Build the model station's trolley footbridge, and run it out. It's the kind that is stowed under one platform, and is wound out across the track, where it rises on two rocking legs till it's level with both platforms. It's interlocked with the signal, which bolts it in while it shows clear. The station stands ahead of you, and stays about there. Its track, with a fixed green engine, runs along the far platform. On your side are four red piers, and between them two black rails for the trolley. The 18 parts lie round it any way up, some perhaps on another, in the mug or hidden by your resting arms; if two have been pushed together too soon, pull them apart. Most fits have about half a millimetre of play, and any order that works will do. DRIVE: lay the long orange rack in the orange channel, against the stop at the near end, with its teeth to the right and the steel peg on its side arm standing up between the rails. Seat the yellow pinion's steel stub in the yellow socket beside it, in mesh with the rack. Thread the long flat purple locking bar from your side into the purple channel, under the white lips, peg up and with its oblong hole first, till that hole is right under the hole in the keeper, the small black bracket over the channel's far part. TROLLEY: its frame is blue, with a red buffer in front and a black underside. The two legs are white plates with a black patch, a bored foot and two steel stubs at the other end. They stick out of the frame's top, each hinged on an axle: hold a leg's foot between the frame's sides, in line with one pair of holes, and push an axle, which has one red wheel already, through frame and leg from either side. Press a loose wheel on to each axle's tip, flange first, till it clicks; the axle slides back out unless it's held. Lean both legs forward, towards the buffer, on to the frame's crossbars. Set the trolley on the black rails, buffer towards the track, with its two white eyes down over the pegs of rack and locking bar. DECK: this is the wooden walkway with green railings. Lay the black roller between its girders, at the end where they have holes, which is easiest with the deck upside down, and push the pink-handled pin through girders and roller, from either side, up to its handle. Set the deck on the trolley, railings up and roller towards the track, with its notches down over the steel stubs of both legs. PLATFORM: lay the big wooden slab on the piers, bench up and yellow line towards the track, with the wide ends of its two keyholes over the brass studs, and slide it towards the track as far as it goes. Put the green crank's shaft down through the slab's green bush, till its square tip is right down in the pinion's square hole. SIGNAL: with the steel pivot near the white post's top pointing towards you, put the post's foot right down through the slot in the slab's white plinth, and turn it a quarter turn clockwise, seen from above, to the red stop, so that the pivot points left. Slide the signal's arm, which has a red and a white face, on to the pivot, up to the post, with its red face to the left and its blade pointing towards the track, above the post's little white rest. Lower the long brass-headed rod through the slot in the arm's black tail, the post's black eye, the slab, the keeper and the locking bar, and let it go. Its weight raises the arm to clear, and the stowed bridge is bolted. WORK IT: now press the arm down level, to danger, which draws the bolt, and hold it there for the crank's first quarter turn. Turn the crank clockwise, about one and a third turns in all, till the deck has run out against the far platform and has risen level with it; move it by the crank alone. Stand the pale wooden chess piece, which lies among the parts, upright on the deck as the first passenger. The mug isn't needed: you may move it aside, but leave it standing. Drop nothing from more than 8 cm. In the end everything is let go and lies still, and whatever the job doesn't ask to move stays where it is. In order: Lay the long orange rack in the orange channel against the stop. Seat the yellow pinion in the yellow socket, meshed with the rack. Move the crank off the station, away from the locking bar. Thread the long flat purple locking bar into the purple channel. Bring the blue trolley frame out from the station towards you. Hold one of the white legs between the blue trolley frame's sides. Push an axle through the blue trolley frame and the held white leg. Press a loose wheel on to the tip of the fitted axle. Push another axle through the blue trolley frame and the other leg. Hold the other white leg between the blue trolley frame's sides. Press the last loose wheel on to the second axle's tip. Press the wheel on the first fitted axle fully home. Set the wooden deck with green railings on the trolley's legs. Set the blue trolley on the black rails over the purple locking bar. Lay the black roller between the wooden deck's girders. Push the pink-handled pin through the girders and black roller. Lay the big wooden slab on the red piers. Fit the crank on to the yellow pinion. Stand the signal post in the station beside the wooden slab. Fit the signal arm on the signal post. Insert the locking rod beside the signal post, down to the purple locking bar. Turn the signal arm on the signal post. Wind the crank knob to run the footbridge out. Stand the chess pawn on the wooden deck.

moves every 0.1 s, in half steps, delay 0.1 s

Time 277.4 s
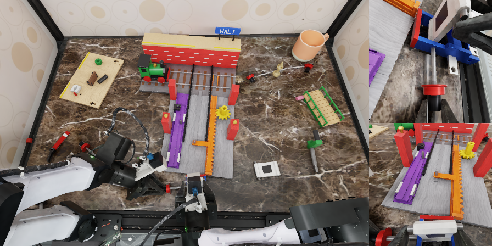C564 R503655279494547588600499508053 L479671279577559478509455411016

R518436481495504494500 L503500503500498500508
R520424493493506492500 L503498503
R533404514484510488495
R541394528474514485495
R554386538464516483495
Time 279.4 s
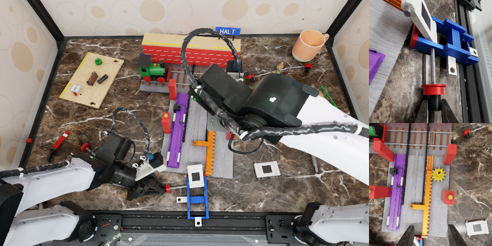C564 R524623318498588548600504498041 L480671279578559478510455411016

R513516534489472515500
R509510529496468517500
R513506534499466517500
R528506547503466519500
R517502535503472516500
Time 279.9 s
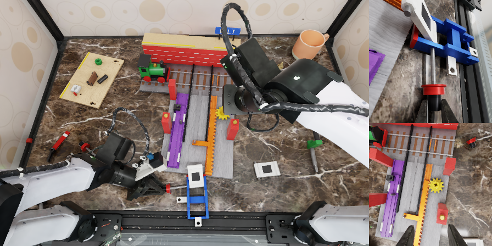C564 R533624330489588547599510505041 L480671279578559478510455411016

R511500531507466515500
R515496532510464515500
R530494543514464517500
R534504555519468516500
R519514558520466514500
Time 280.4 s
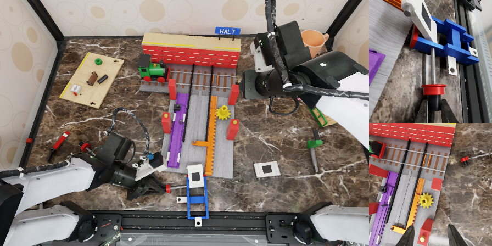C564 R544625341482583552598513514041 L480671279578559478510455411016

R505522551519466513500
R495534555518468511500
R492552558516470510500
R491566560515474508500
R487548540511478509500
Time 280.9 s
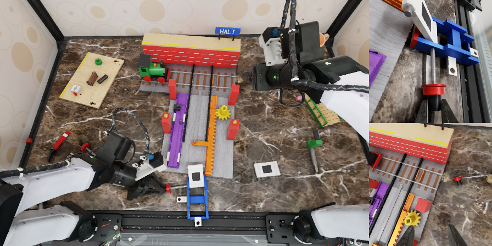C564 R549633353475578557596512524041 L480671279578559479510455411016

R492542539515478511500
R499542541518478511500
R508560549518478508500
R500550534512480508500
R501548528517478507500
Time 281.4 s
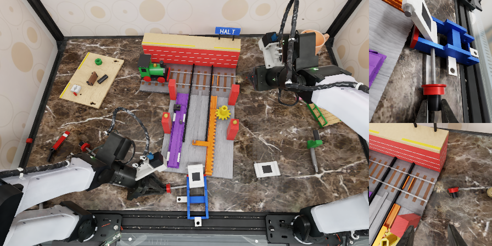C564 R554644362473574561595511528041 L480671279578559479510455411016

R505546527519478507500
R516560534522478507500
R507550523517480507500
R506544516518478506500
R503530513521478506500
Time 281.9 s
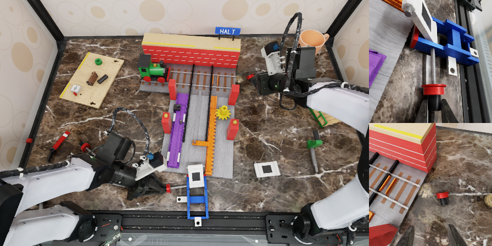C564 R560654367472570566594507532041 L480671279578559479510455411016

R506534510520478504500
R508538506517480504500
R500532503514480504500
R492518499512480505500
R489516496511482506500
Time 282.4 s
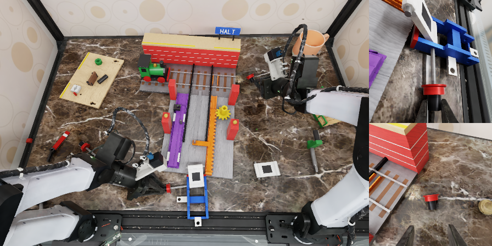C564 R565660370471564571593502536041 L480671279578559479510455411016

R491516492508482506500
R492522491505482506500
R492524488505484506500
R491524487505484506500
R490526485505484506500
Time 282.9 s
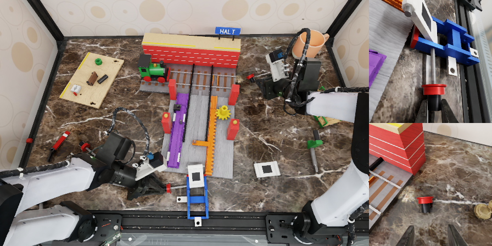C564 R567662372471561574593500537041 L480671279578559479510455411016

R488520486504484507500
R485514486501484507500
R481510484501484507500
R481508484501484507500
R481508484501486507500
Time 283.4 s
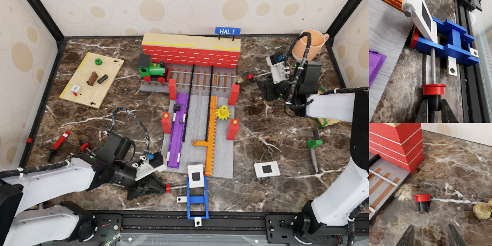C564 R568663372470560574592499538041 L480671279578559479510455411016

R481510484499486508500
R481512482498486507500
R481512482498486507500
R481512482498486507500
R481512482497486508500
R481512482497486508500
R481512482498486507500
R481512482497486508500
R481514482497486508500
R481512482498486507500
R481512482498486507500
R481512482497486508500
R481512482497486508500
R481512482497486508500
R481512482497486508500
R481512482497486508500
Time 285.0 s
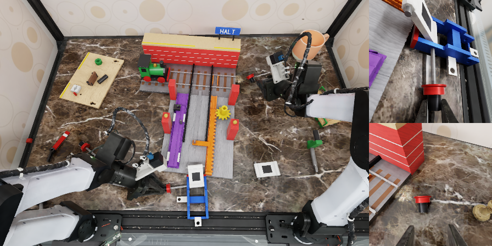C564 R567663372469559575592499539041 L480671279578559479510455411016

R484512482498488507500
R485512486497490505500
R489506494500494503500
R493500498
R493500498
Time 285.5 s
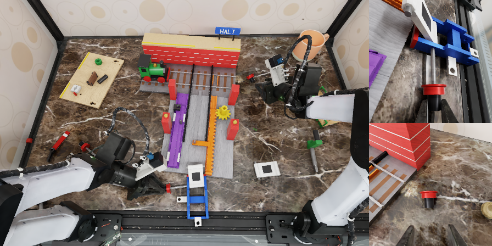C564 R566664370466560572591501542041 L480671279578559479510455411016

R493500498
R491502502
R490506506
R485514513504496505500
R481518521507498505500
R479516531507498505500
R479508537510500505500
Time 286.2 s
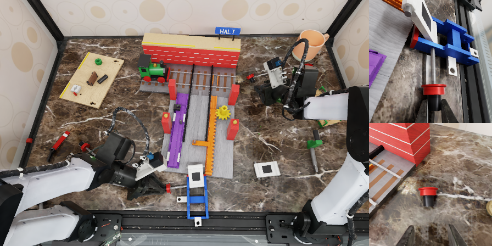C564 R566670371465561571591502542041 L480671279578559479510455411016

R477496538510500505500
R480490535511500504500
R485490532508502503500
R487492530508502503500
R487494530505502503500
